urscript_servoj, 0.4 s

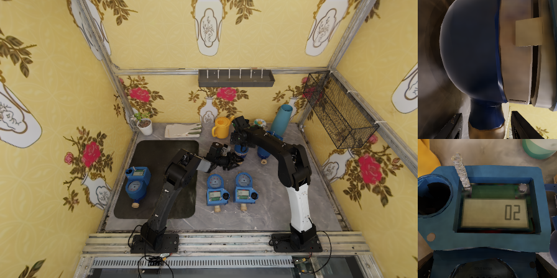R joints 26 126 105 -43 18 33, 500 -124 100, 51 -9 -85, -20 -98 -1, 88. L joints -34 138 79 30 44 -67, 405 -105 31, 13 -93 -35, 2 -35 94, 47. Camera -138 65 883, 65 1 -76, 0 -100 -1
servoj([0.4461, 2.1944, 1.8324, -0.7443, 0.3093, 0.5796]) # right
rq_move(3) # right
servoj([-0.5956, 2.4042, 1.3798, 0.5180, 0.7722, -1.1640]) # left
rq_move(120) # left

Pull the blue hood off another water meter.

servoj([0.4459, 2.1944, 1.8324, -0.7448, 0.3102, 0.5795]) # right
rq_move(50) # right
servoj([-0.5956, 2.4044, 1.3798, 0.5211, 0.7717, -1.1644]) # left
rq_move(208) # left
